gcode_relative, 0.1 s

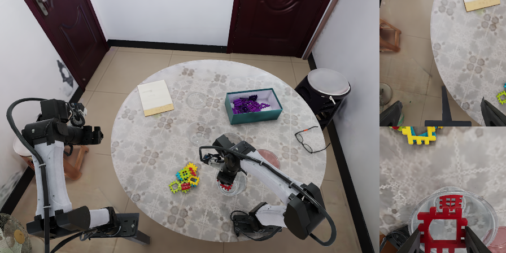R 172 -180 123, 2 9 -100, 88 -48 -3, 50. L 271 356 319, 47 -1 -88, 3 -100 3, 92. Camera -136 -34 980, 56 0 -83, -2 -100 -2

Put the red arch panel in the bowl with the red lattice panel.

T1 G91 G1 X-2.0 Y-6.1 Z-9.1 A-0.1 B0.1 C-0.1 S38.0
